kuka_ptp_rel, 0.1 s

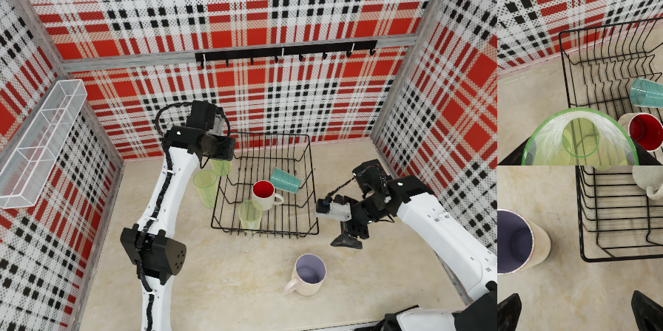R joints 10 78 71 -68 -25 -64, 255 -185 180, 14 45 -88, 97 -22 4, 94. L joints -19 126 143 -66 1 0, 518 119 273, 61 -23 -75, -34 -94 1, 79. Camera -71 69 856, 65 -4 -75, -10 -99 -3

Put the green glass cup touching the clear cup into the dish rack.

R: PTP_REL {A1 2.27, A2 -4.76, A3 -4.46, A4 1.29, A5 0.46, A6 2.77}
R: GRIP(94.1)
L: PTP_REL {A1 -0.97, A2 3.79, A3 1.98, A4 1.31, A5 0.30, A6 0.40}
L: GRIP(63.9)
